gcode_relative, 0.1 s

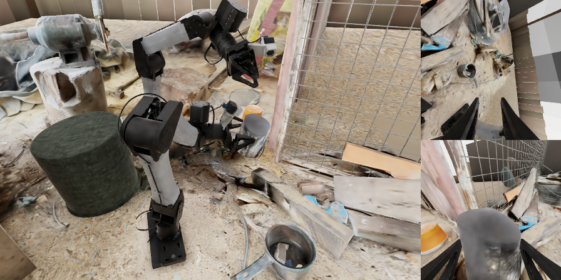R 320 -40 208, 99 -10 -12, -11 -99 -8, 94. L 282 -124 437, 25 -88 -41, -24 -47 85, 37. Camera 1 -685 695, 22 77 -59, 96 -28 0

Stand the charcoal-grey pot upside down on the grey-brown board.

T1 G91 G1 X-2.8 Y14.3 Z-2.2 A-0.1 B-0.1 C2.2 S83.2
T2 G91 G1 X0.0 Y0.0 Z0.0 A0.0 B0.0 C0.0 S36.0
